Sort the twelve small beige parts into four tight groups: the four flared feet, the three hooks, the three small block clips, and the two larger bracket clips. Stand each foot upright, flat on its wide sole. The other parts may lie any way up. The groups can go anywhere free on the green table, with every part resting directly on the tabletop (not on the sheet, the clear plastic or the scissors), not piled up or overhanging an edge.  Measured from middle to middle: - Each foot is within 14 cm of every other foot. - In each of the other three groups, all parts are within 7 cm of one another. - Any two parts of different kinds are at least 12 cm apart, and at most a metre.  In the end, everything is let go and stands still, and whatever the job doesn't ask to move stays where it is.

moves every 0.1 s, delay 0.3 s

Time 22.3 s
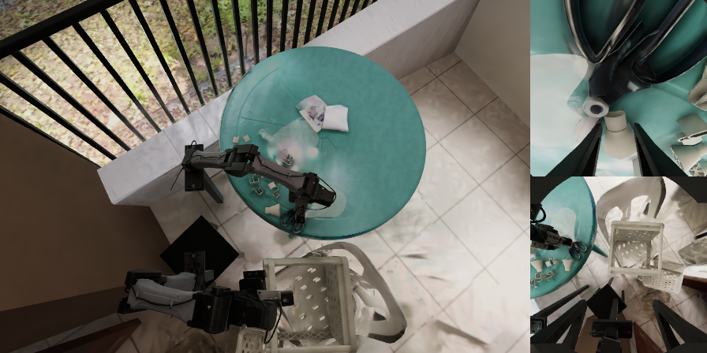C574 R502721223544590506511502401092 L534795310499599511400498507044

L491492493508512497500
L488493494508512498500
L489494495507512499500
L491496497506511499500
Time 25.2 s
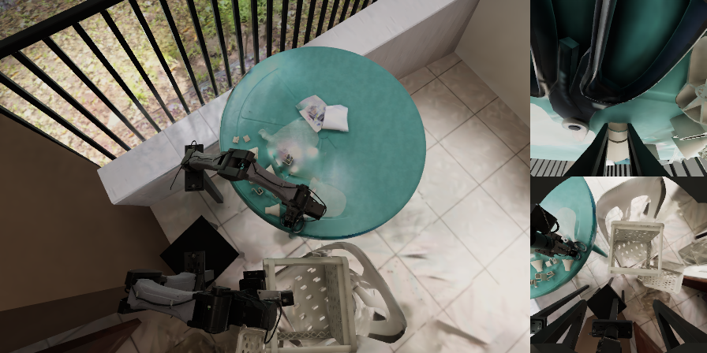C574 R502721223544590506511502401092 L531795309508596528404500528025

L500486500499500500490
L500471500498499499490
L501453500494495495490
L500440501490490491490
L497430507487486487490
L497422512484482483490
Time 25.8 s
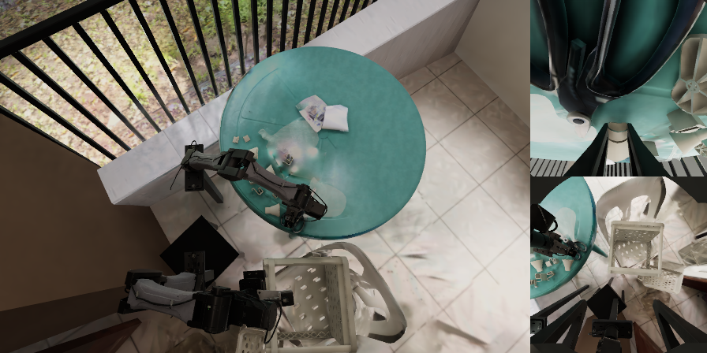C574 R502721223544590506511502401092 L531793308507596527404499528025

L492435527483480482490
L488454536483480484490
L492473531486484486490
L499481528486485484490
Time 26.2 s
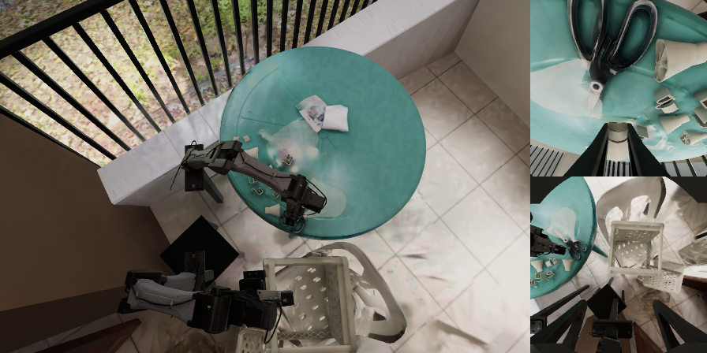C574 R502721223544590506511502401092 L530776309514597518402510519025

L501485528485485481490
L502484525486487481490
L503480529485486479490
L506479530484486477490
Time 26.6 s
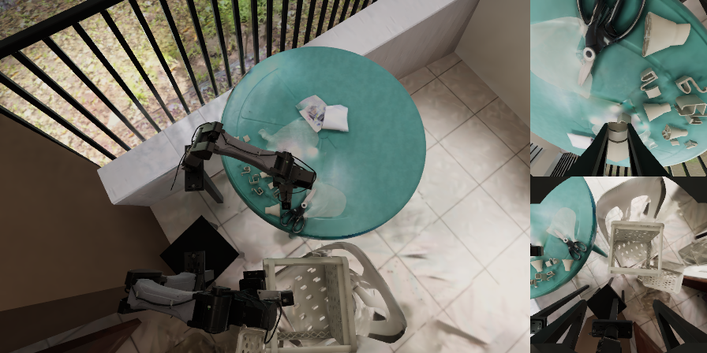C574 R502721223544590506511502401092 L522771321517598510401517502025

L505482526486487479490
L505481529486486478490
L505481529485486477490
L504482527487488479490
